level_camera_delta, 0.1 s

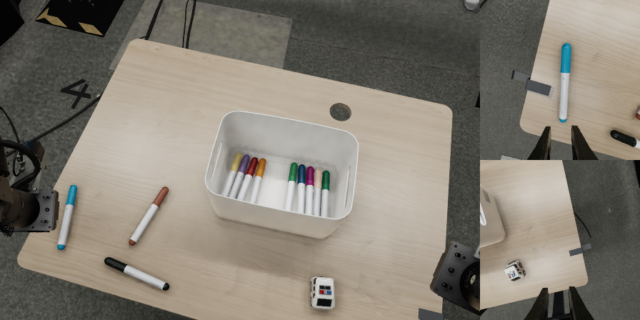R 296 573 119, 18 93 33, 89 -1 -46, 22. L -349 713 256, -3 97 25, 100 2 2, 22. Camera 807, 0 89 46, 100 0 0

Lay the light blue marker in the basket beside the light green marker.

R500500500500500500499 L503518494498504498499
